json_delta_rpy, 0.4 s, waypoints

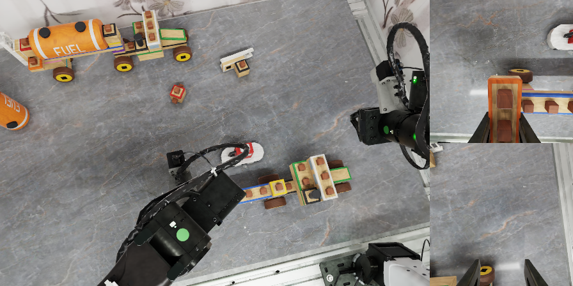R 309 -353 156, 50 -4 -87, -7 -100 0, 49. L 211 48 130, 26 1 -97, -1 -100 -1, 31. Camera 162 7 759, 26 -6 -96, -22 -98 0

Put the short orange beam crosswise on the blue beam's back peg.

{"right": {"position": {"x": 0.1, "y": 0.0, "z": 0.1}, "rotation": {"roll": -0.1, "pitch": 0.0, "yaw": 0.1}}, "left": {"position": {"x": -0.3, "y": 1.3, "z": -8.3}, "rotation": {"roll": -1.5, "pitch": 0.2, "yaw": -0.1}, "grip": 0.00}}
